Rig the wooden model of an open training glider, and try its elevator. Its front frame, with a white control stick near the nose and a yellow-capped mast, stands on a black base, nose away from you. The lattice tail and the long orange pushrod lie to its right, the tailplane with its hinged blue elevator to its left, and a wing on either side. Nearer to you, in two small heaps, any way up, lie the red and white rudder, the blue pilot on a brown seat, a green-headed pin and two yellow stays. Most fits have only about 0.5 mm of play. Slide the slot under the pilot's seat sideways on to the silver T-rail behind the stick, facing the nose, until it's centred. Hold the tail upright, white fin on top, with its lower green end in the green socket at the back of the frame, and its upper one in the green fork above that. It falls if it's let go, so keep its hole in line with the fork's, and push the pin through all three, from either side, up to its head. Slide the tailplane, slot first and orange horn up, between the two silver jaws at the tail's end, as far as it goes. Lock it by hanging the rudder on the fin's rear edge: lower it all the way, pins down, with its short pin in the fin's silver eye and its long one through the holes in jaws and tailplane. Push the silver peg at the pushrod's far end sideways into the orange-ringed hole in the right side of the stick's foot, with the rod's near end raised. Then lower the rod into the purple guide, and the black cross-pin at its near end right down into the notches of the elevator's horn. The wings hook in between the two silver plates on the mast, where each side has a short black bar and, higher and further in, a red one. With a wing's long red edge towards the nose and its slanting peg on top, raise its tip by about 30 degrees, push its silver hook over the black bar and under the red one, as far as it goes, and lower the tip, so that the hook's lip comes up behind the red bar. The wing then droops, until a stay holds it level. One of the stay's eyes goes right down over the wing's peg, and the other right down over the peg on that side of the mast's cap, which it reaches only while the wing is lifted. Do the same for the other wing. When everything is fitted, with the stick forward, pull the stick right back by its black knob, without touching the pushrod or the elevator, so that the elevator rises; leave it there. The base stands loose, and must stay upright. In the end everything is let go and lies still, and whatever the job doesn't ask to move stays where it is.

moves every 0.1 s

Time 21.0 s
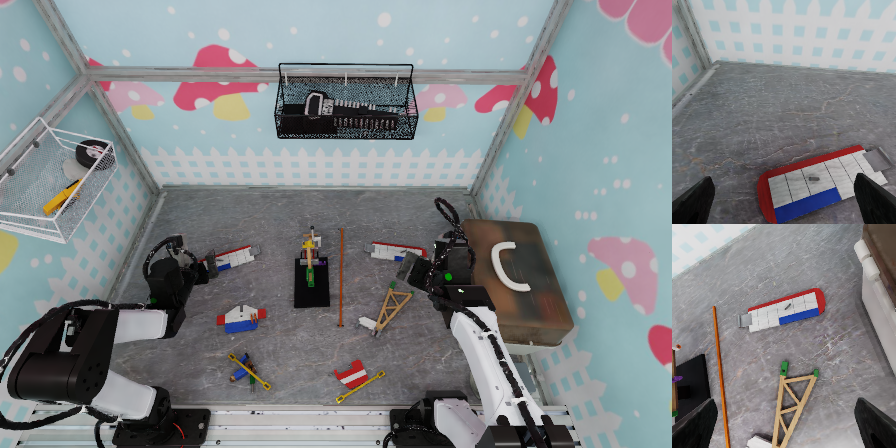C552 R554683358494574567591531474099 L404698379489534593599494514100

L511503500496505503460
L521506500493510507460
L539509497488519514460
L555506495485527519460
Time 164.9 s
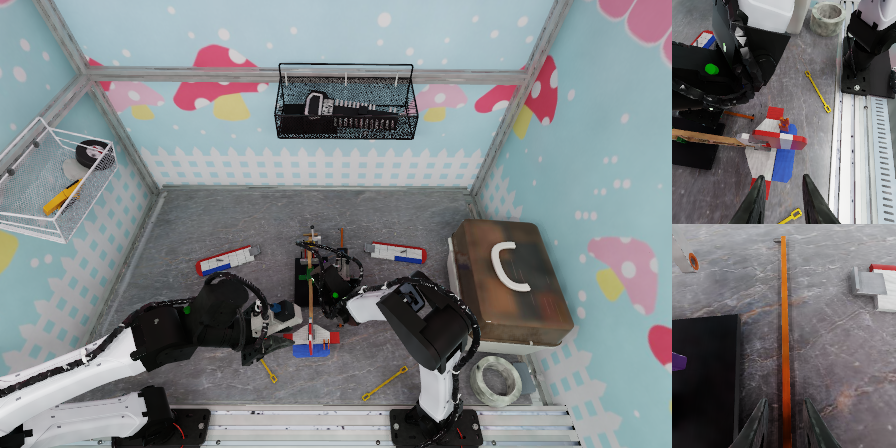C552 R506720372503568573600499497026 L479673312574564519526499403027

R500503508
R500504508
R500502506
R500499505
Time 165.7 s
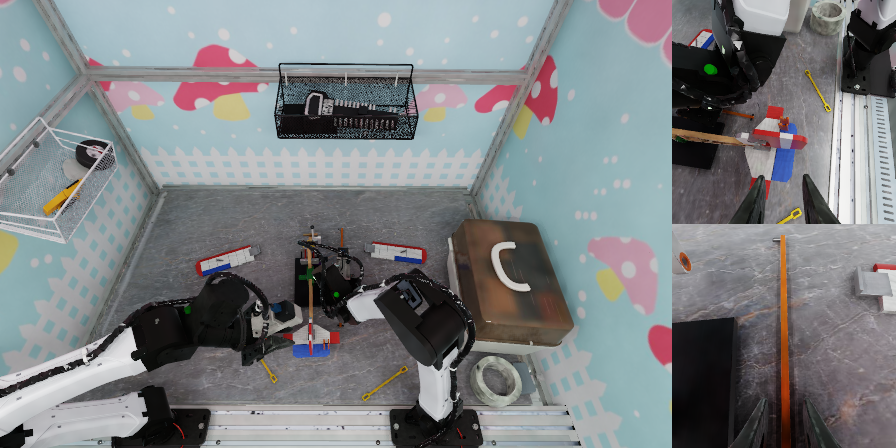C552 R506721374502568573600500497026 L479673312574565519526499403027

R499499502
R499499501
hold
hold
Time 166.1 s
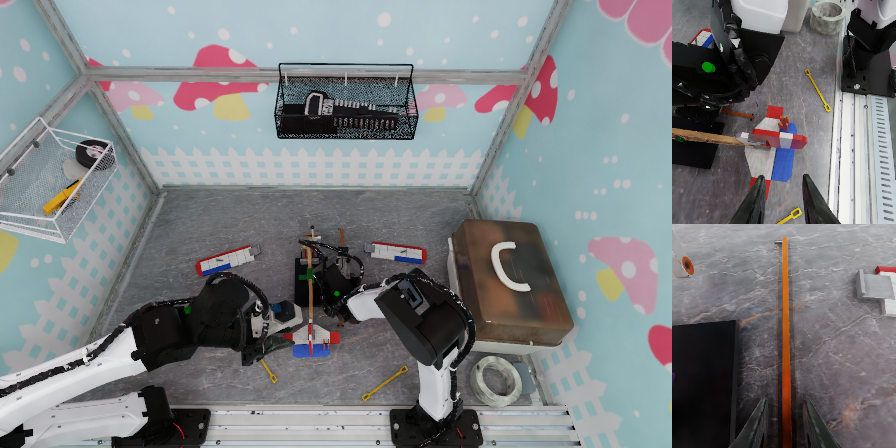C552 R506721374501568573600500498026 L479673312574565519526499403027

hold
R500500500500500499473
R500500500500500499473
R500500500500500499492
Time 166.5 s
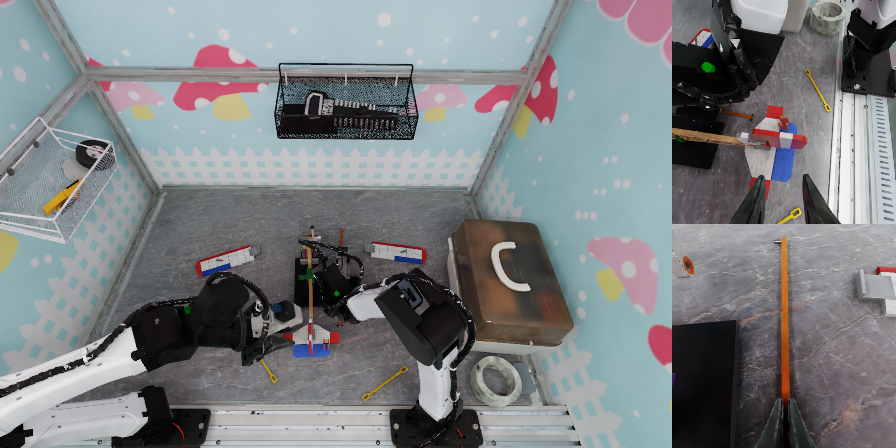C552 R506721374501568573600500498005 L479673312574565519526499403027

R500500500500500500495
R501500500500500500495
R501500500500500500495
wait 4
R500488499
R500476499
R504463497497499500495
R508451496495498500495
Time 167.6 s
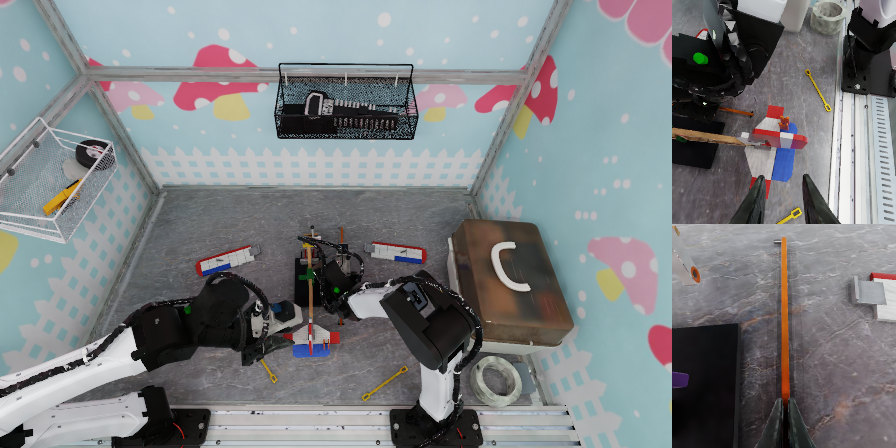C552 R506716374501569572600499498005 L479673312574565519526499403027

R512446495494498500495
R510463493494498499495
R512472484491497498495
R514476476488496497495
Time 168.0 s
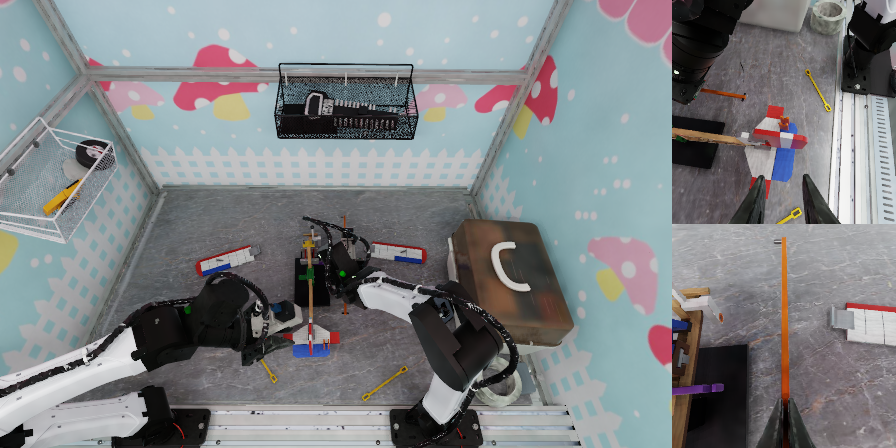C552 R509703374500572569600500500005 L479673312574565519526499403027

R517466474487496498495
R513465480491497500495
R502475471489496500495
R493490460484496499495
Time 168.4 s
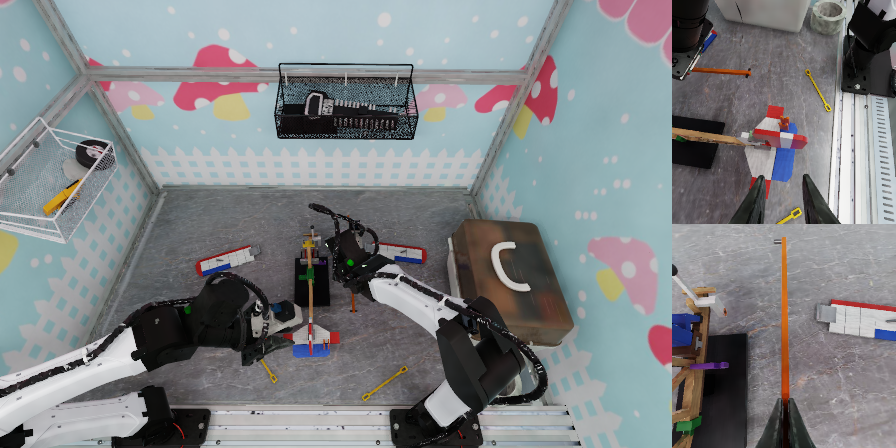C552 R512693369499578563600500502005 L479673312574565519526499403027

R489497454482496499495
R490496462486497500495
R489497470490499500495
R488497477493500500495
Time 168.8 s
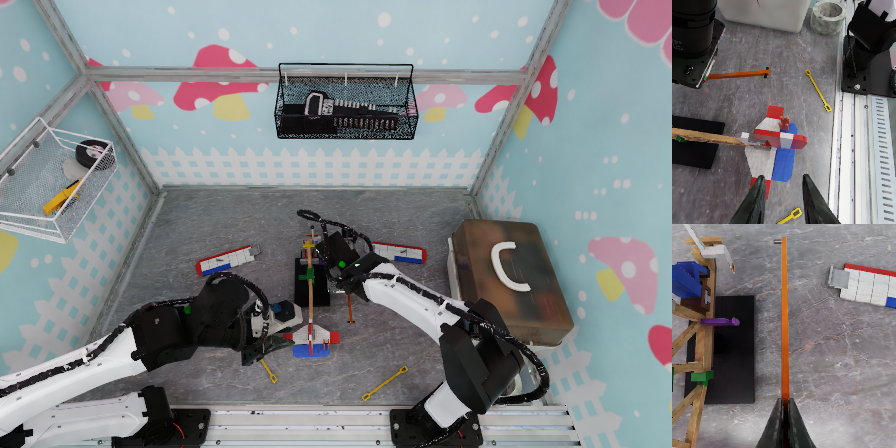C552 R509694361499585552600499505005 L479673312574565519526499403027

R484496480494500501495
R485499484495500501495
R489503486495501500495
R492504488495501499495
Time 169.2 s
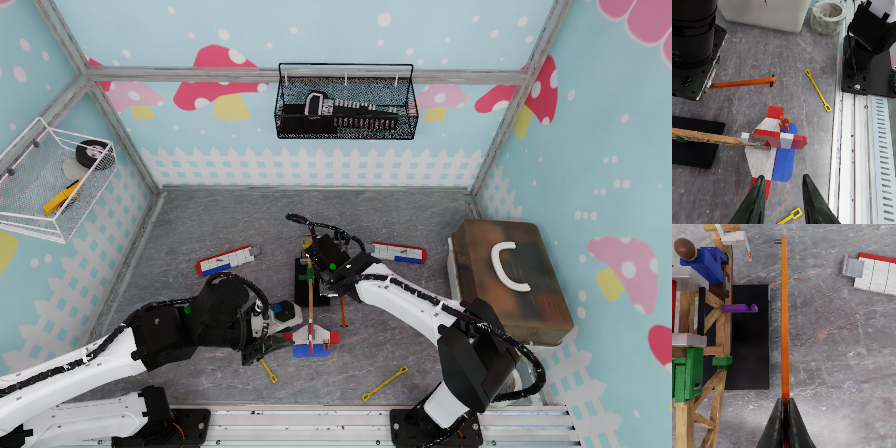C552 R504693357497587549600499506005 L479673312574565519526499403027

R492502490497501500495
R491499492
R490499493
R489499494
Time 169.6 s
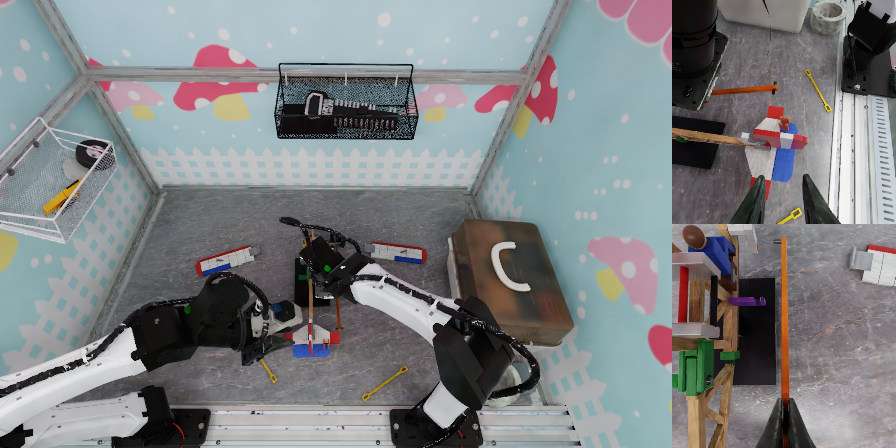C552 R502694355497588548600500506005 L479673312574565519526499403027

R492500495
R496499495
R499498496
R500498496
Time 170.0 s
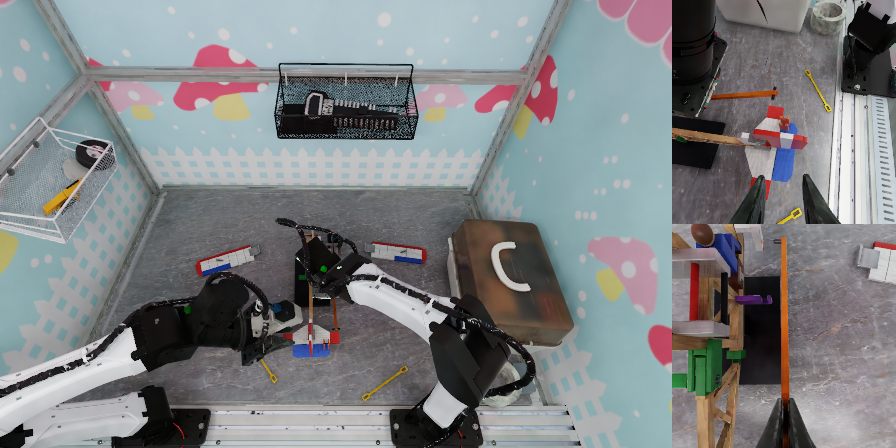C552 R500694355497588547600501506005 L479673312574565519526499403027

R499498496
R500498496
R500498497
R501499499
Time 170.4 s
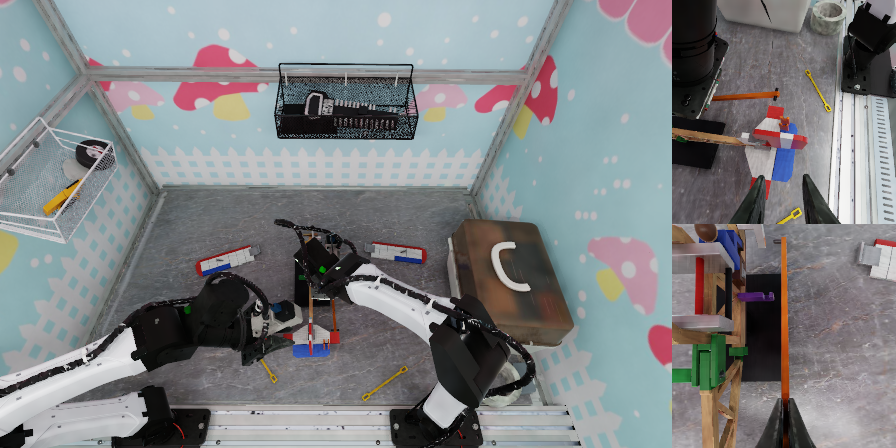C552 R500694354497588547600501506005 L479673312574565519526499403027

hold
hold
hold
hold
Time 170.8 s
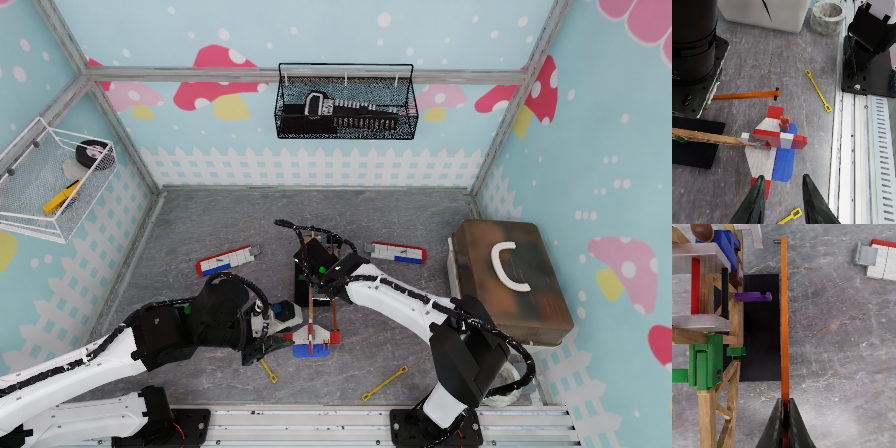C552 R500694354498588547600500505005 L479673312574565519526499403027

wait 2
R497500500
R495500499
R494501499
R494502499
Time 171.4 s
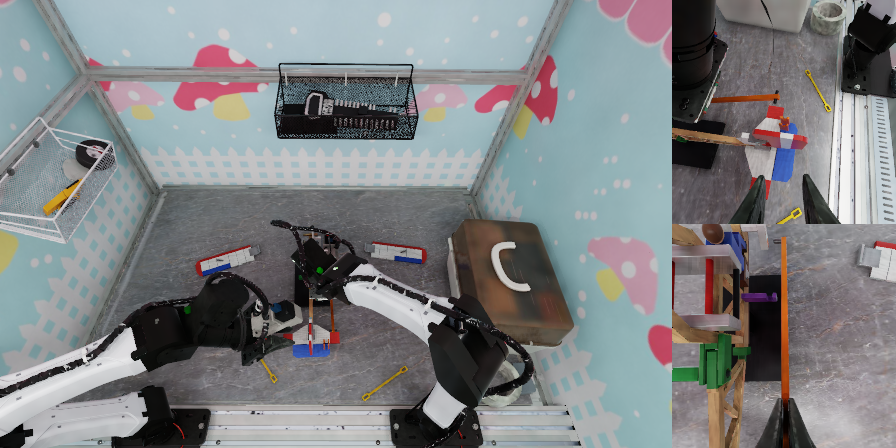C552 R498694354497588547600500506005 L479673312574565519526499403027

R497502499
R498501500
R500501500
hold
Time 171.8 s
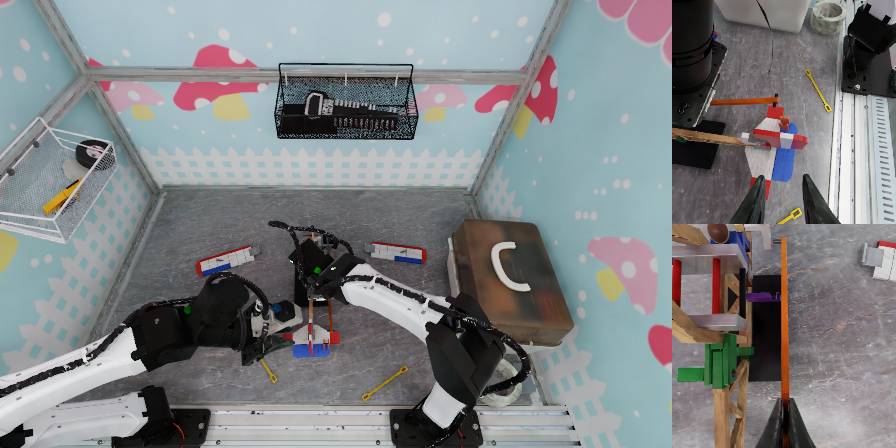C552 R498694354497588547600500506005 L479673312574565519526499403027

hold
R501502500
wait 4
R499501499
R498501499
R497501499
R495500499
R496499500
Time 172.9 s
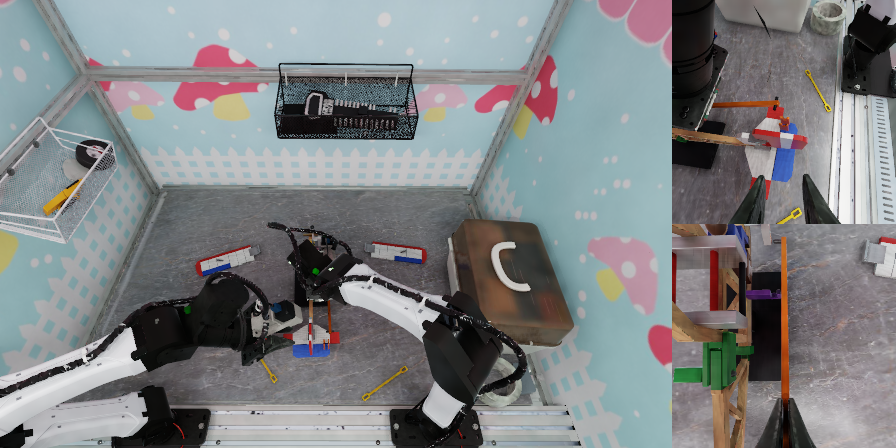C552 R497695354498588547600499505005 L479673312574565519526499403027

R497498500
R498498500
R498498500
R498498500
R499498500
hold
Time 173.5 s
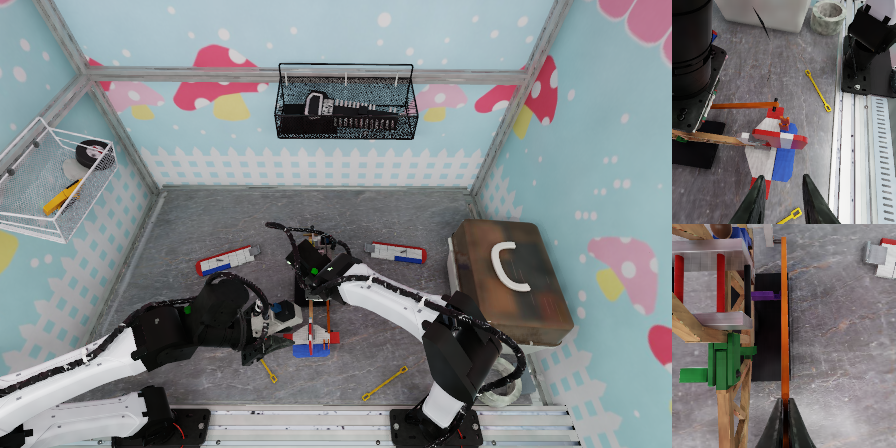C552 R496694354498588547600500505005 L479673312574565519526499403027

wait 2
R498499500
R497499500
R497500500
R497501500
R496501500
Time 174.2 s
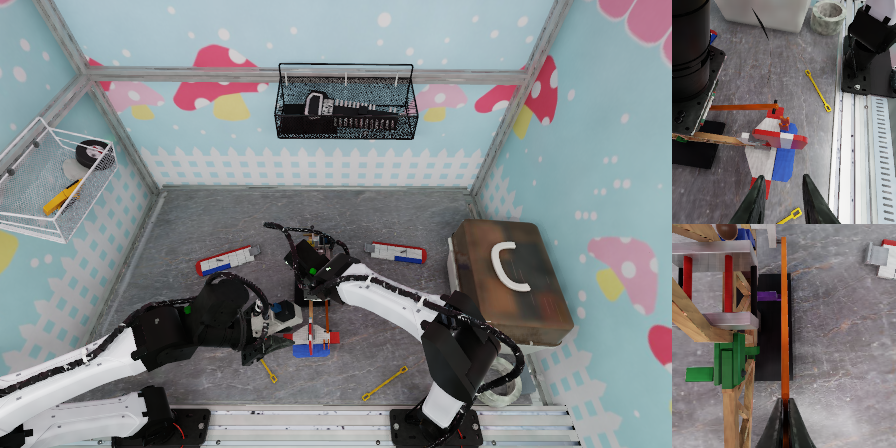C552 R495694354498588547600500506005 L479673312574565519526499403027

R496501500
R498501500
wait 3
R499501500501500500495
R499501501502500500495
